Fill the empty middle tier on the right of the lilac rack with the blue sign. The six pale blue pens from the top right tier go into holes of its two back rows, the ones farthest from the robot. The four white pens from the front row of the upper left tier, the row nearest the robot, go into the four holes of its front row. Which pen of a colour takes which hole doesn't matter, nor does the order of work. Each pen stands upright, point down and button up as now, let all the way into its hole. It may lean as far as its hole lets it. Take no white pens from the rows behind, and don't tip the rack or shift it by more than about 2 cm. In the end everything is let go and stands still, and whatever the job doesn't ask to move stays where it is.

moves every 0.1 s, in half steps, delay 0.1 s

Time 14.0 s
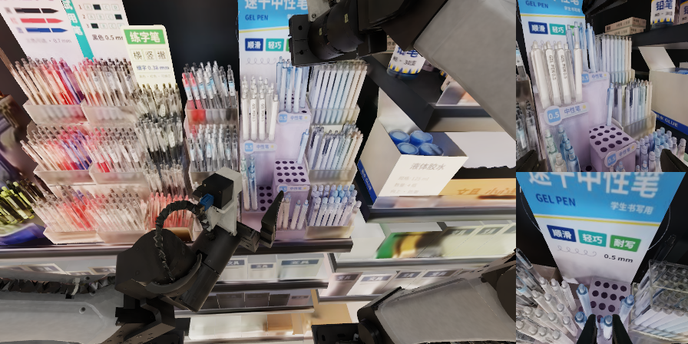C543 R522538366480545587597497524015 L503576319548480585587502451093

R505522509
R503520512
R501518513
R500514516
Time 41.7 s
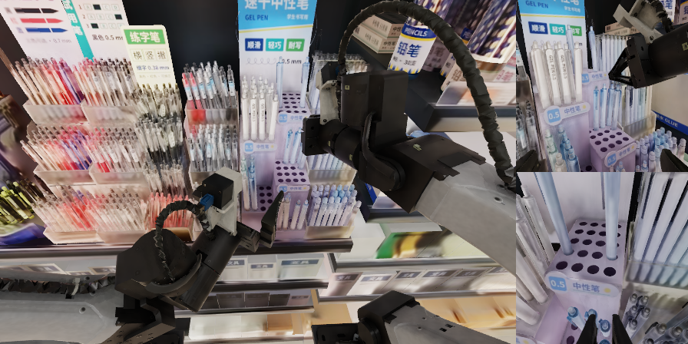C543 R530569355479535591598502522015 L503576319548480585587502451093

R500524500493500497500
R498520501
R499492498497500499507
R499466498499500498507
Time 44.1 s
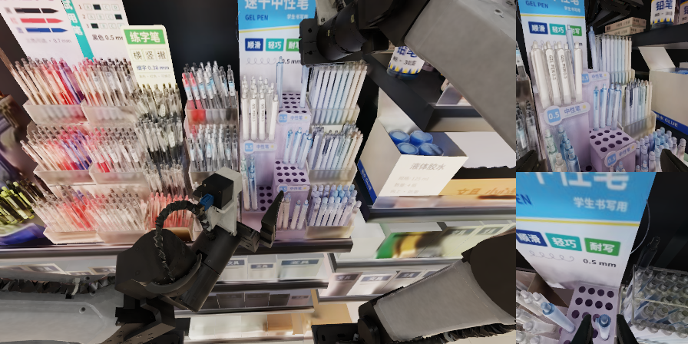C543 R527541373482549585598499521021 L503576319548480585587502451093

R497510514
R499504510
R500500507
R500500504
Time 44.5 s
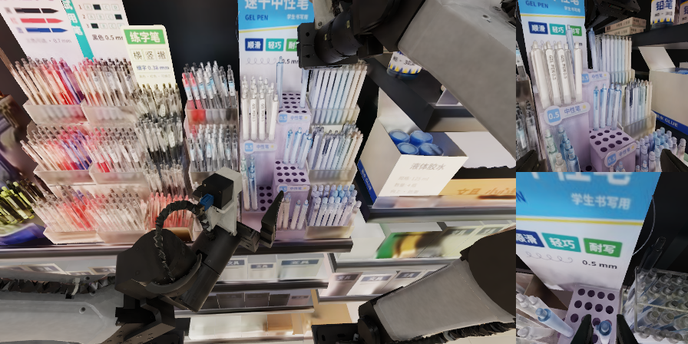C543 R527543374482548586598499521021 L503576319548480585587502451093

hold
R500502504
hold
hold
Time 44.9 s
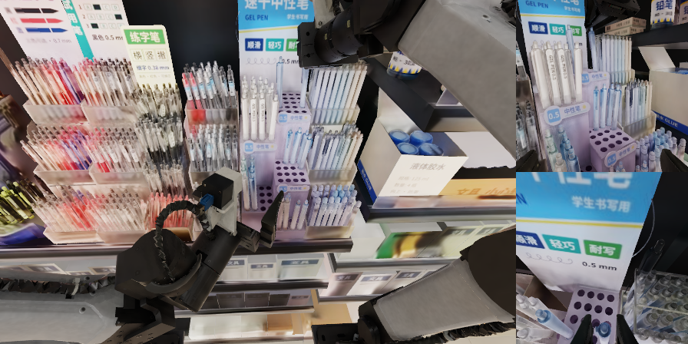C543 R527543375481548586598499522021 L503576319548480585587502451093

hold
hold
hold
hold
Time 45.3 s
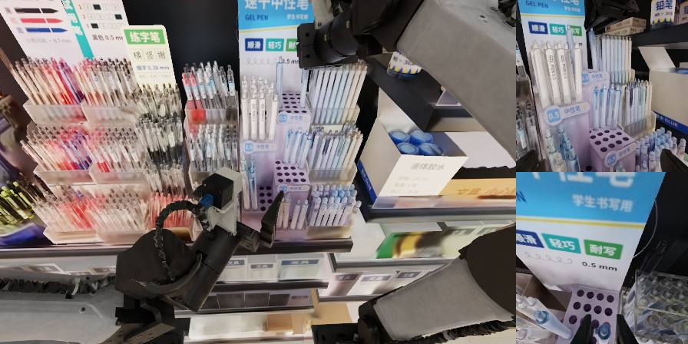C543 R527543375481548586597498522021 L503576319548480585587502451093

R500498500500502500478
R502498499500502500478
R502498499500502500493
hold
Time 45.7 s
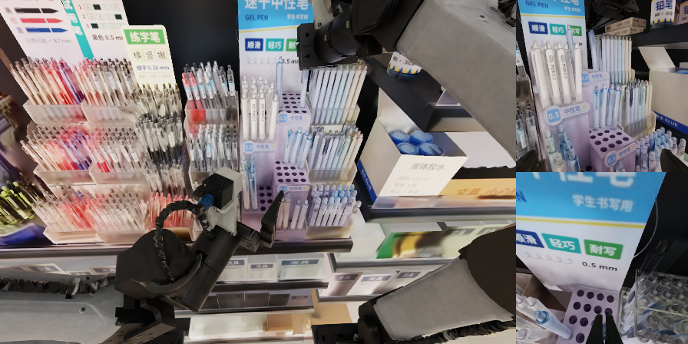C543 R527543375481548586597498522005 L503576319548480585587502451093

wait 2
R501494495504500502496
R504492491507500503496
R505480490508500505496
R504470488509500506496
R505452490509500506496
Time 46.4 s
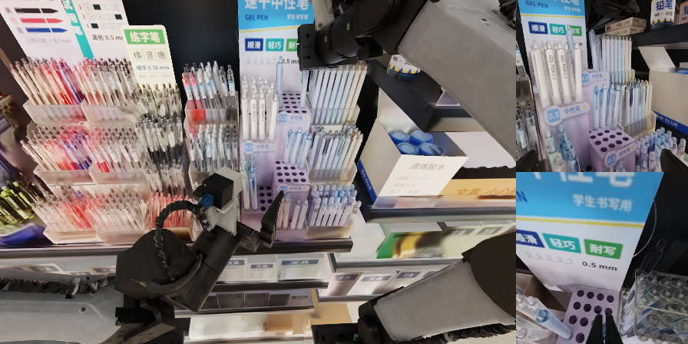C543 R527543375481547586597498522005 L503576319548480585587502451093

R507436489509500506496
R507410489508500505496
R504406491
R498426471
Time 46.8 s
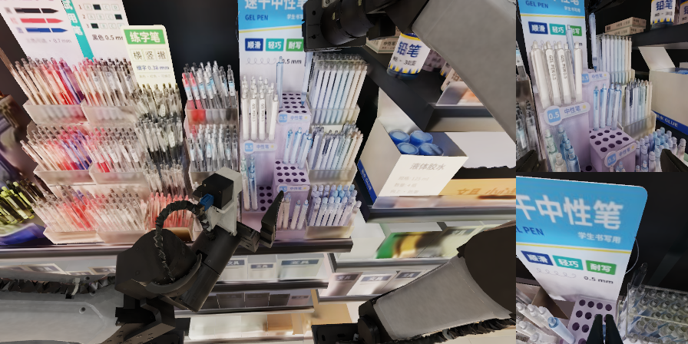C543 R527528375480540590598499522005 L503576319548480585587502451093

R496454447491500501496
R494492417487500498496
R490506403490500499496
R494514398495504499496
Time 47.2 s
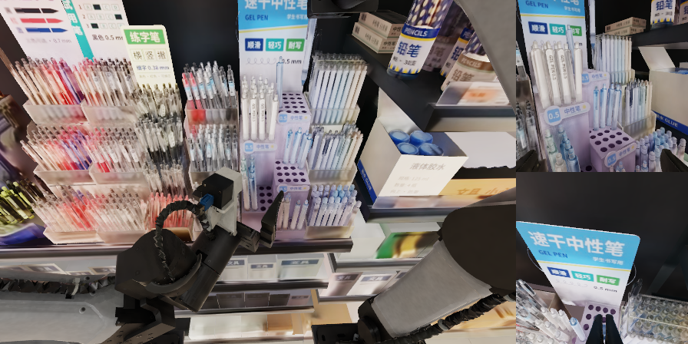C543 R524522367478541588597500525005 L503576319548480585587502451093

R502514396500506500496
R507516400505508501496
R512542432508510502496
R514560466511510503496
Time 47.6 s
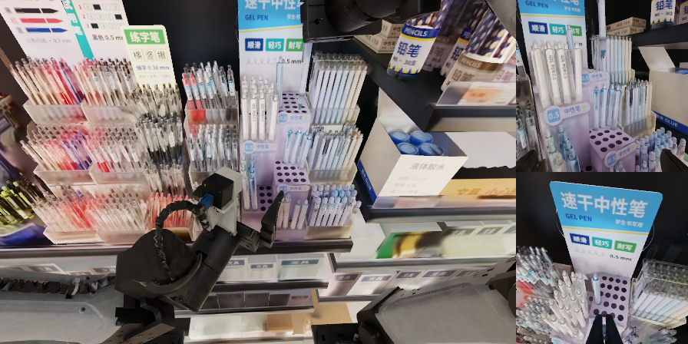C543 R522527353477543587596498527005 L503576319548480585587502451093

R514556492512510504496
R506552506513508506496
R501546509517506508496
R502552508515504510496
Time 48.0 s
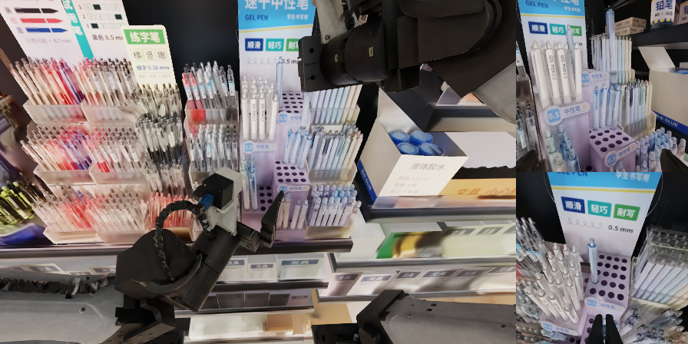C543 R524542350480544588597496524005 L503576319548480585587502451093

R503522505515504510496
R505518511515504510496
R505524516515502510496
R508544514511502507496
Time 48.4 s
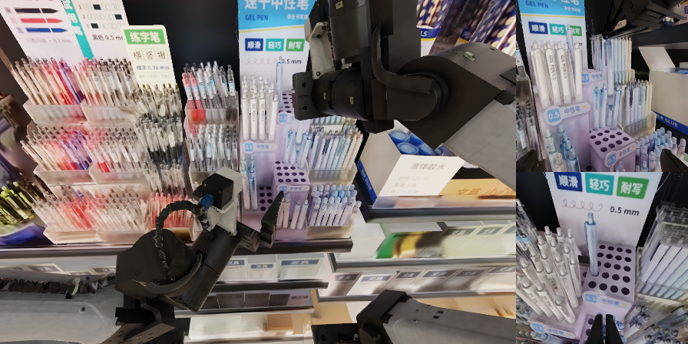C543 R523553351480541589597497523005 L503576319548480585587502451093

R506530510509502506496
R501514509511500507496
R499506505512498509496
R502512503511498507496
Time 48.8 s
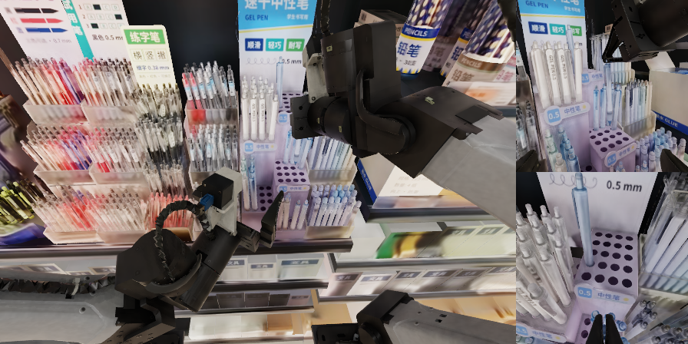C543 R524562353481541589598497522005 L503576319548480585587502451093

R502510503509498504496
R501502502509498504496
R501496502509498504496
R502498499507498503496
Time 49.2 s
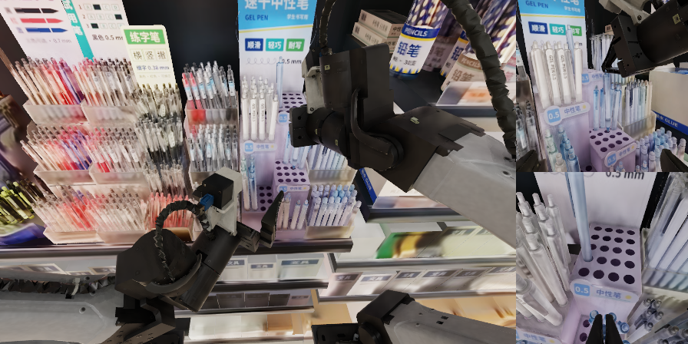C543 R524565354481540590598498522005 L503576319548480585587502451093

R503500498507498503496
R502502496507498503496
R502506496507500503496
R502500496507500503496
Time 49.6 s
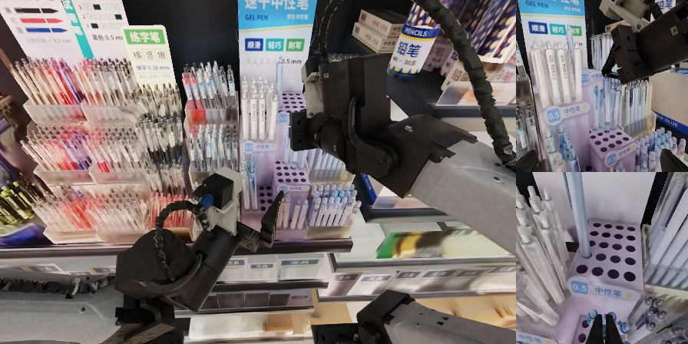C543 R524567354481539590598498522005 L503576319548480585587502451093

R502492496507500503496
R502488496507498503496
R501488495505498501496
R501488495
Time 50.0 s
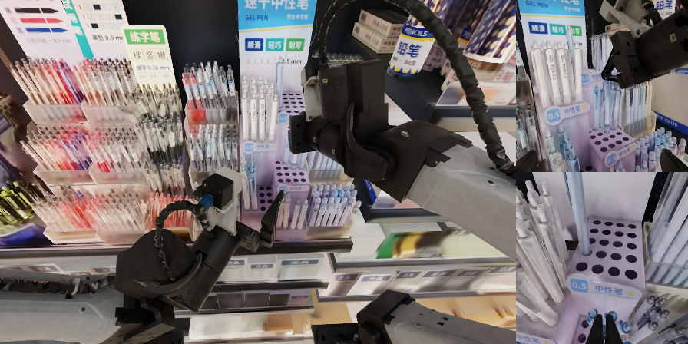C543 R524568354481539590598498522005 L503576319548480585587502451093

R501490495
R502492496
R501496497
hold
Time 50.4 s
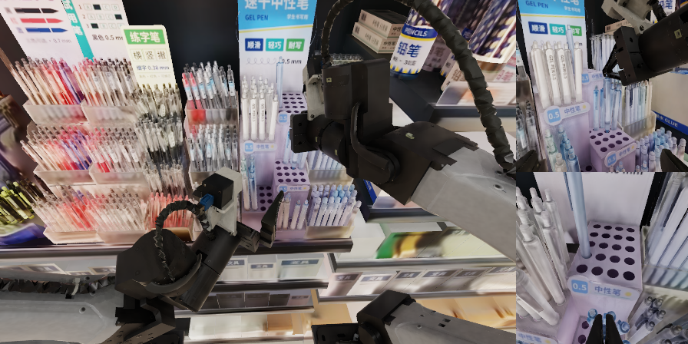C543 R525567354480537591598498522005 L503576319548480585587502451093

hold
hold
R501510502501500502496
R501520502
R502528503500500504496
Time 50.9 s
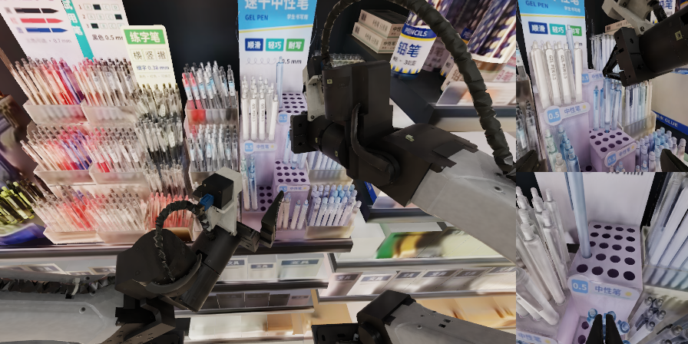C543 R525568354480537591597498522005 L503576319548480585587502451093

R501524506499500505496
R501514506
R500508504
R499504503500500504514
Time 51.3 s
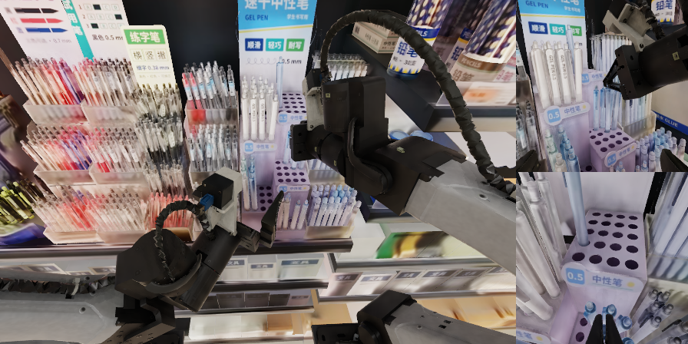C543 R525572354479537590597499523005 L503576319548480585587502451093

R499502503499502503510
R501500502499502503508
R500498500
hold
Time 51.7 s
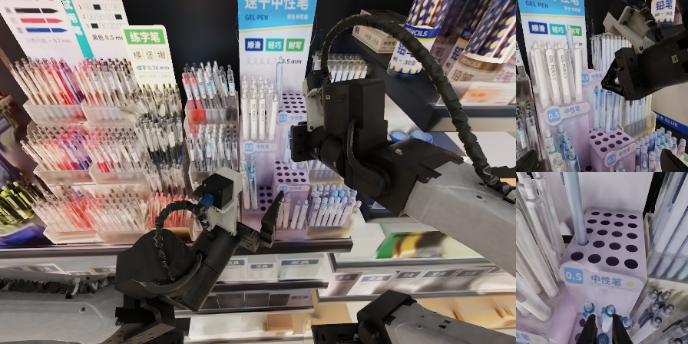C543 R525573354479537591597499523015 L503576319548480585587502451093

hold
R498478501498500504507
R498458501499500503507
R490418503495500499500
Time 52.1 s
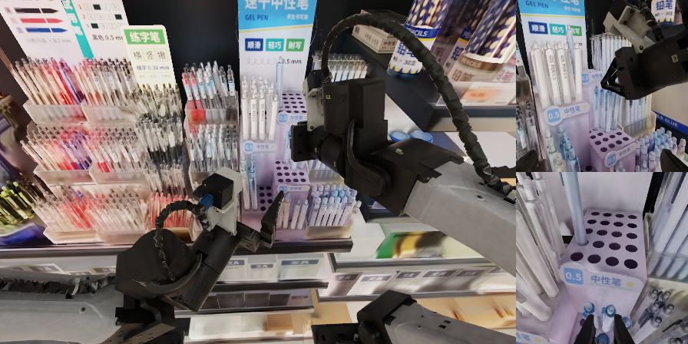C543 R525572354479537591597500522019 L503576319548480585587502451093

R483392506490500495500
R471384506482500490500
R468396501473502483500
R471422499470504481500
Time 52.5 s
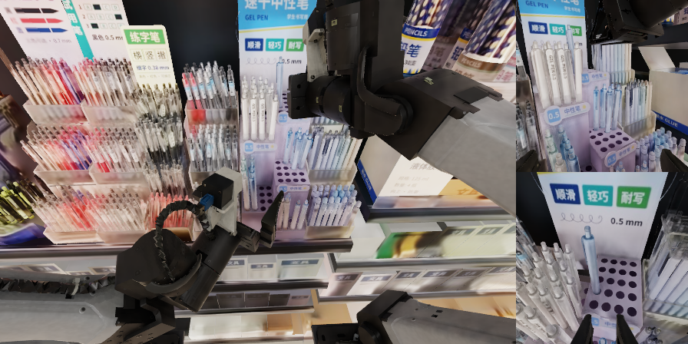C543 R520549357477535591597502524021 L503576319548480585587502451093

R481442500469506479500
R493480519472506482500
R500504538478506483500
R505526532482506485500
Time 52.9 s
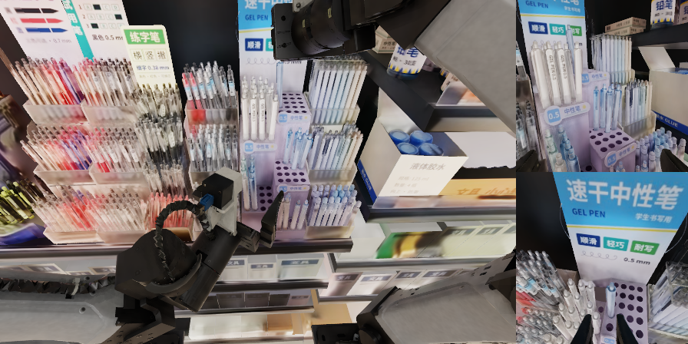C543 R514533362478543588597500524021 L503576319548480585587502451093

R504532537486504488500
R502524538490500492500
R502512541494500494500
R497518534497498495500
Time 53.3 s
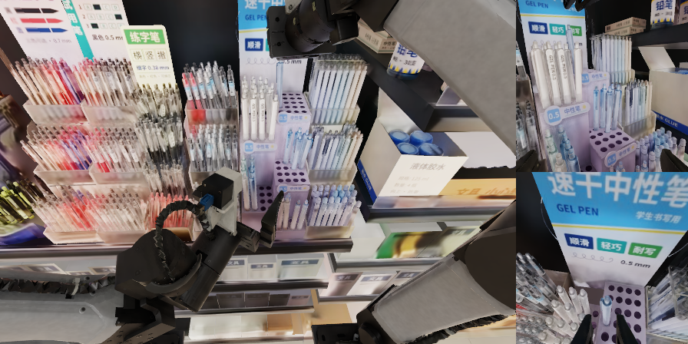C543 R514536368482548586598498521021 L503576319548480585587502451093

R494522525497496495500
R494522518
R494524518
R493526519
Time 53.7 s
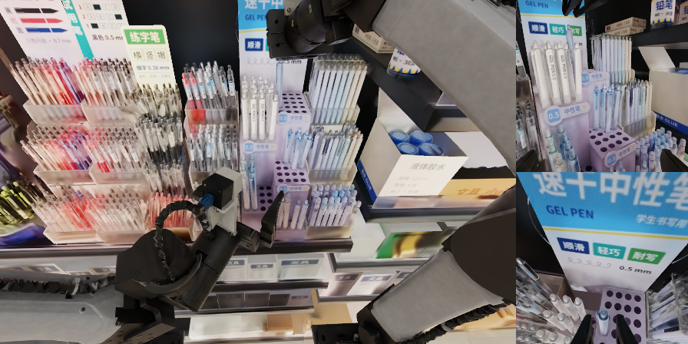C543 R514539371482549586598498522021 L503576319548480585587502451093

R493524519
R494522520
R495524522
R495522519
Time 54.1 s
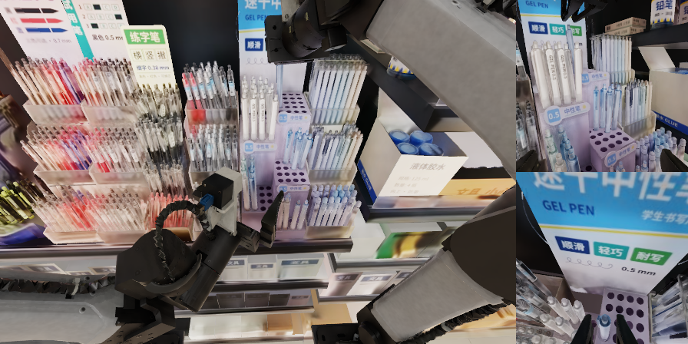C543 R514540373482548586598498522021 L503576319548480585587502451093

R497520514
R496516509
R496514509
R498514508
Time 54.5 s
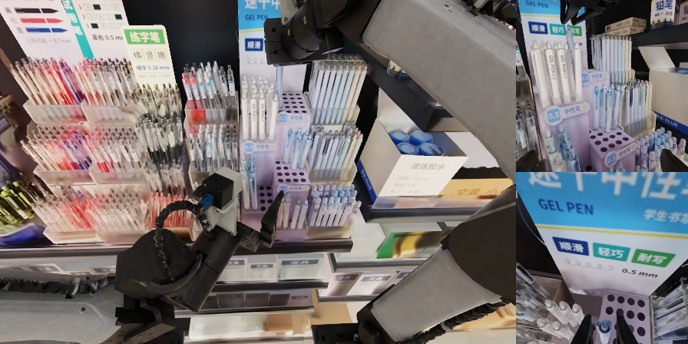C543 R514541373482548586598498522021 L503576319548480585587502451093

R498514508
R497512507
R498510504
R499506503
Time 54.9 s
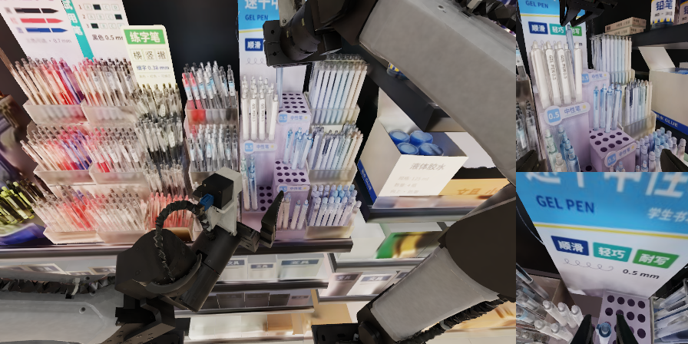C543 R513542374482549585597496523021 L503576319548480585587502451093

hold
hold
hold
R500500500500500500478
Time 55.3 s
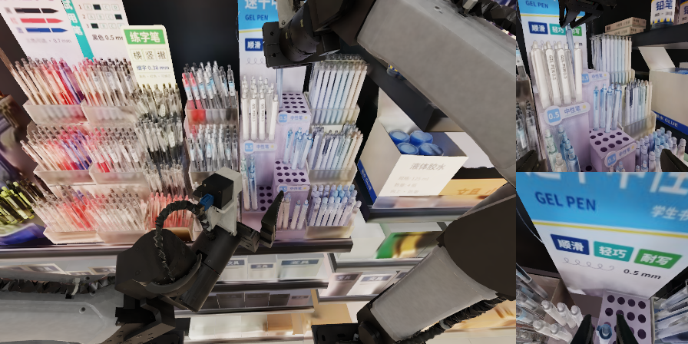C543 R513543375482549585597496523021 L503576319548480585587502451093

R500500500500500500478
R500500500500500500493
hold
hold
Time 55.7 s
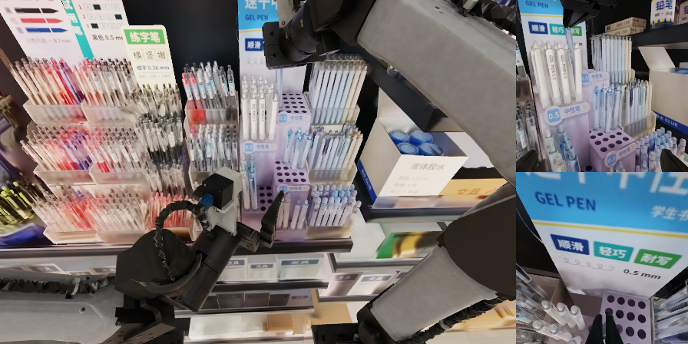C543 R513543375482549585597496523005 L503576319548480585587502451093

hold
R504496495503502505496
R508492490507502508496
R510480489508502509496
R510470489508502509496
R508454490508502509496
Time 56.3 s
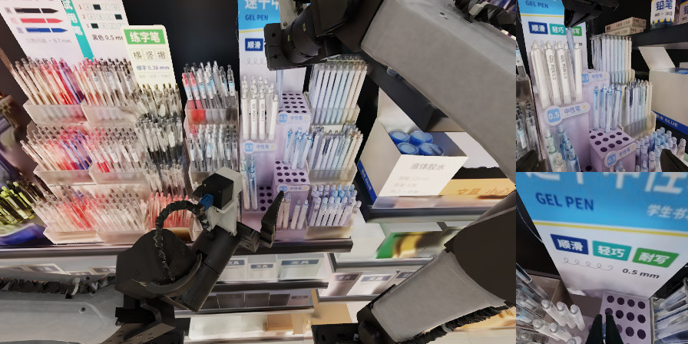C543 R514543374481547586597497523005 L503576319548480585587502451093

R510436489508502509496
R509406488508502509496
R507394489506502506496
R509414469
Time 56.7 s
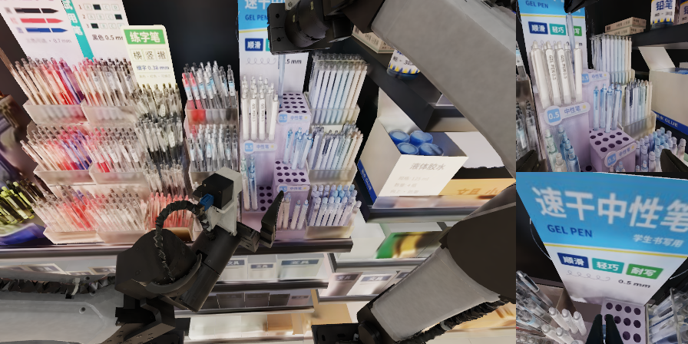C543 R514529374480541589597499523005 L503576319548480585587502451093

R514448447493502500496
R520486418489502497496
R522500405492502498496
R525508398495502499496
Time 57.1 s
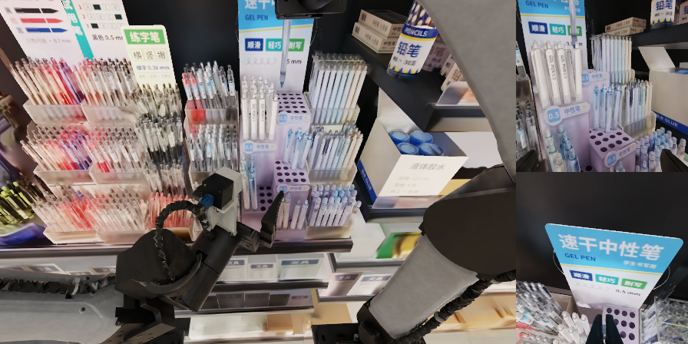C543 R514523367478542588597499524005 L503576319548480585587502451093

R533506396503506501496
R535508399509508504496
R527532430512508504496
R522546463513508506496
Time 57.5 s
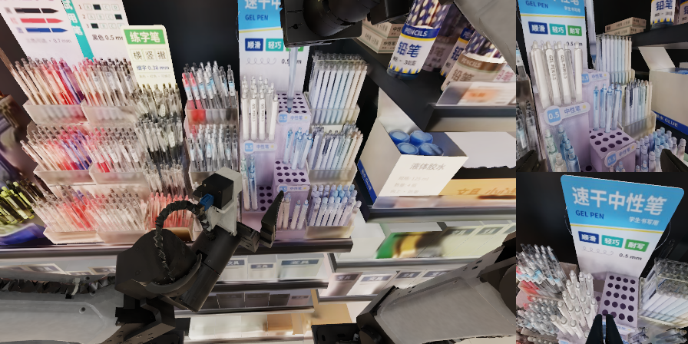C543 R518530351478544587597497526005 L503576319548480585587502451093

R515544491514510508496
R505544504515508510496
R500540507516506511496
R502544508516504511496
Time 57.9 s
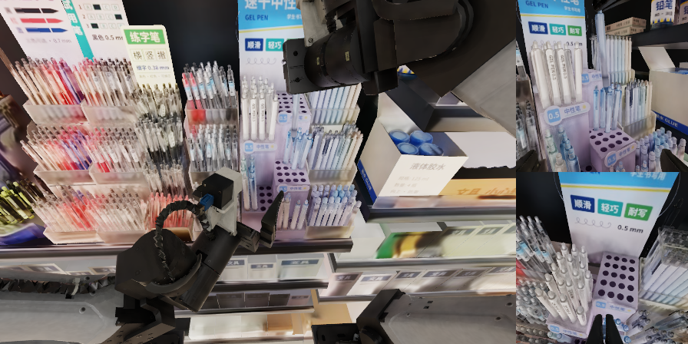C543 R519543350481545587597495524005 L503576319548480585587502451093

R506540510517504513496
R507538515517504513496
R505530516514502512496
R503508512514502512496
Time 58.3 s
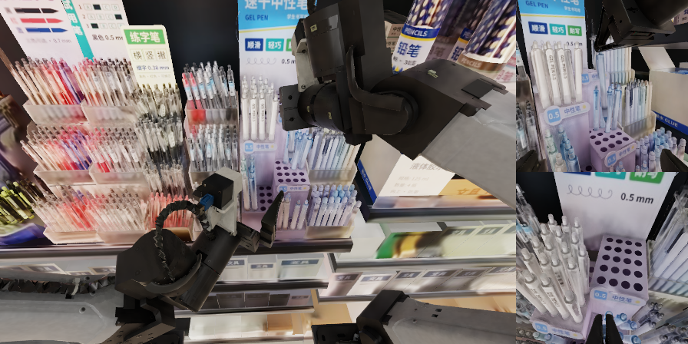C543 R520557351482543588597495523005 L503576319548480585587502451093

R499500510513500511496
R499496505515500510496
R501500502511500507496
R503500501510500505496
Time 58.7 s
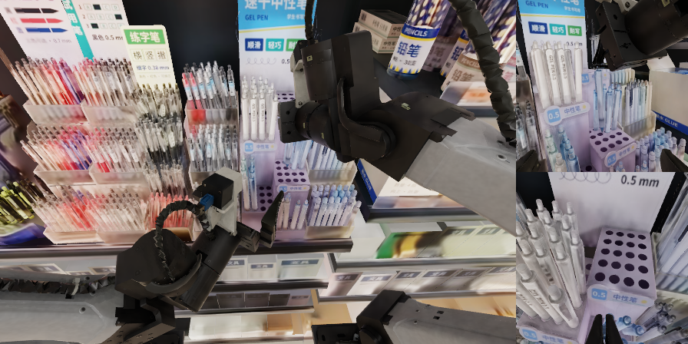C543 R519563353481541589598497522005 L503576319548480585587502451093

R503494501509500506496
R504494500509500506496
R503494498508498505496
R503494498508498505496
